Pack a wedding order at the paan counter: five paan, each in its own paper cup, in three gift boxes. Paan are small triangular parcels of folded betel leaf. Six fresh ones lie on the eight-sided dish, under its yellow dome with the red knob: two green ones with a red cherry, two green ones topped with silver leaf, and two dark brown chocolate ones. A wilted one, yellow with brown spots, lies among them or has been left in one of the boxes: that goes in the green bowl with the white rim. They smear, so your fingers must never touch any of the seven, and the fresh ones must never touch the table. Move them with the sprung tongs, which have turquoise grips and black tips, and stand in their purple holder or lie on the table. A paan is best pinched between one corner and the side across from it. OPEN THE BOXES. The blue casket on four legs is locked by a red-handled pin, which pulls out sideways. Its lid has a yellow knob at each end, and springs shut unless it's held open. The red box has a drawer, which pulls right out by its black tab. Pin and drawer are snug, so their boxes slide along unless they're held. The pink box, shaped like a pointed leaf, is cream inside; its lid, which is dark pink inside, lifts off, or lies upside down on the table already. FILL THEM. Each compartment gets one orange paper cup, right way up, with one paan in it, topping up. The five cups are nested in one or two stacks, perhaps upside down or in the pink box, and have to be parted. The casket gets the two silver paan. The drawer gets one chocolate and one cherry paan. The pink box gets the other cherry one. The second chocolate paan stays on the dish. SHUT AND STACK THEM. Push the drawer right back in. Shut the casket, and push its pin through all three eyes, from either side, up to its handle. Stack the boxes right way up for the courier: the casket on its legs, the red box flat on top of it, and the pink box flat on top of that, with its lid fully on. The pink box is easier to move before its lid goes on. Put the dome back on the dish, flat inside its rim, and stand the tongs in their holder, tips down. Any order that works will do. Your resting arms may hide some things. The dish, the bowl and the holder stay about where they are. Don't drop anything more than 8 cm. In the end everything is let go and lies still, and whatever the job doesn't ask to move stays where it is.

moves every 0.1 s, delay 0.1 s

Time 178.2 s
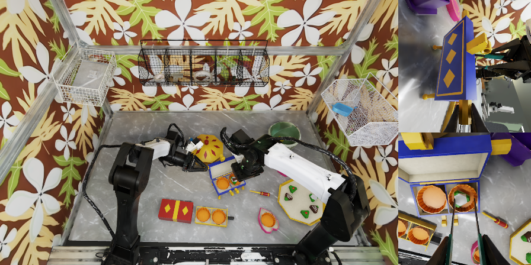C551 R539692343497599514594498534037 L507699356594521474514405472014

R499483501500500500500
R499484501499500499500
R512482493500501500500
R526482485501502501500
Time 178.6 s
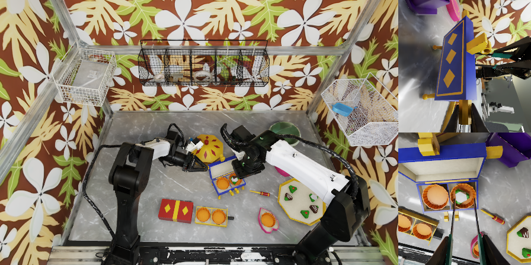C551 R539687343497599515594498534037 L507699356594521474514405472014

R544485475501503501500
R556487470500504500500
R564495469499504500504
R566502469498503500500
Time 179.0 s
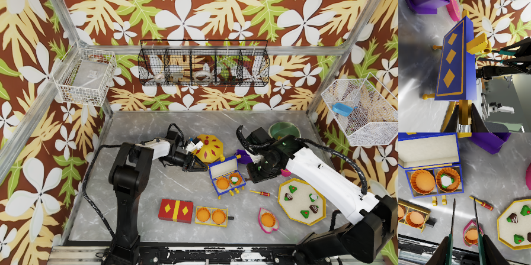C551 R552682336497598518596498528037 L507699356594521474514405472014

R568508471497503500500
R567508475498502501500
R566509482499502501500
R566511487500500501500
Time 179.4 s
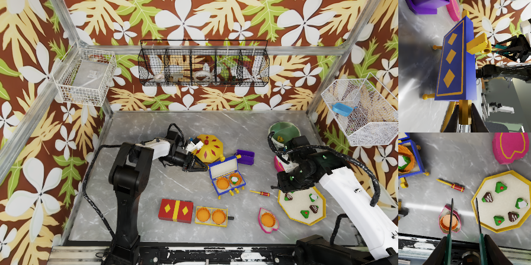C551 R577682327500598519599497516041 L507699356594521474514405472014

R567514496501499501500
R568516503502497501500
R567521512503496501500
R566526519503496500500
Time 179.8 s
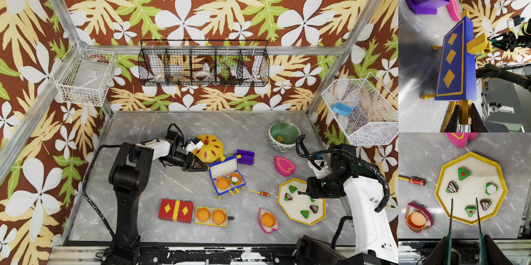C551 R603686323503598517600497501041 L507699356594521474514405472014

R549529519503495501500
R534528518504495501500
R515524512504495501500
R504522507503496502500
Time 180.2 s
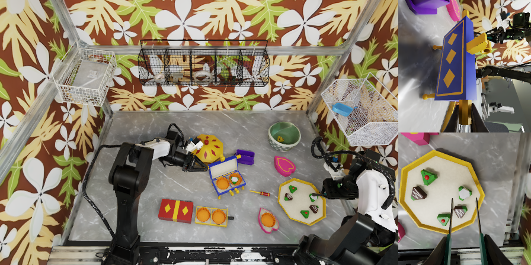C551 R618695325503599515600497499041 L507699356594521474514405472014

R500515505503497503500
R500509505503498503500
R501504507503498502500
R500504506502499502500
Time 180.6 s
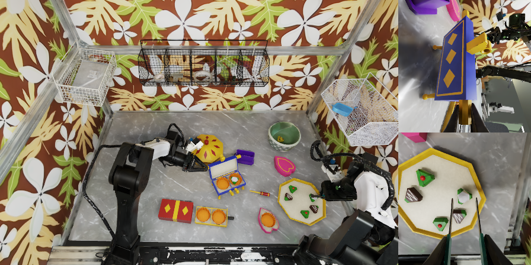C551 R619699326503599516600497501041 L507699356594521474514405472014

R500504505502499503500
R499504504502499503500
R499503503501499502500
R499502502
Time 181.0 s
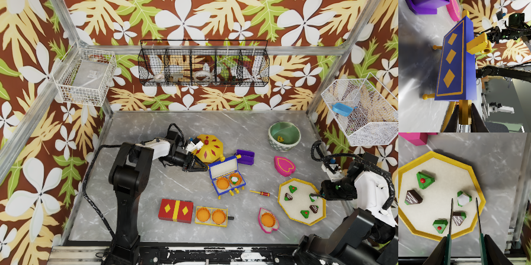C551 R619699327501599517600498502041 L507699356594521474514405472014

hold
hold
hold
hold
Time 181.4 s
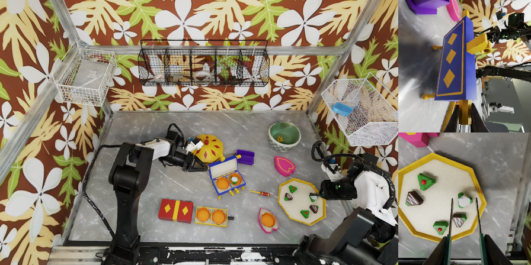C551 R619699327501598518600499502041 L507699356594521474514405472014

hold
R501503497
R503506495500499500500
R503505496
R503501498
R502498501
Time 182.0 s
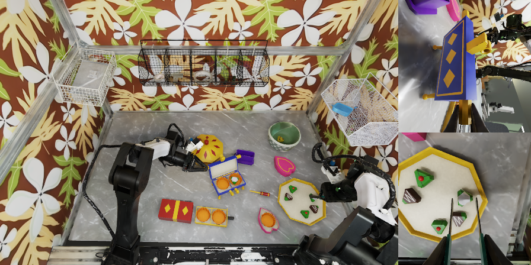C551 R619701326500599517600500503041 L507699356594521474514405472014

R501498501
R501498501
hold
R501499500
R501499500
hold
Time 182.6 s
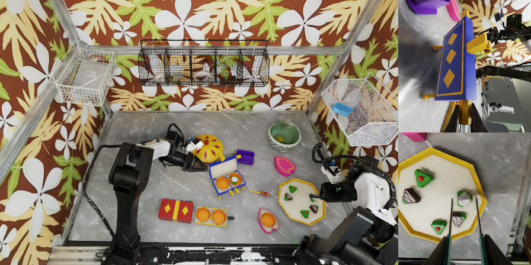C551 R619701326500599517600499503041 L507699356594521474514405472014

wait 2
R501502502
R502505503501500499500
R502509503
R501512501
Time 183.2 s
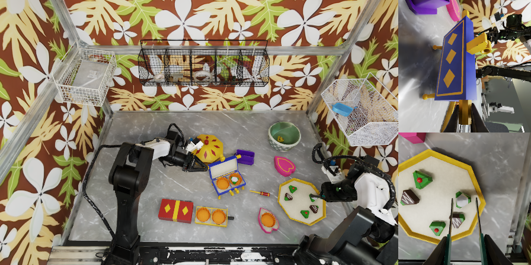C551 R620702326501598518600499503041 L507699356594521474514405472014

R500513500
R499513499499500501500
R499510500
R500506500
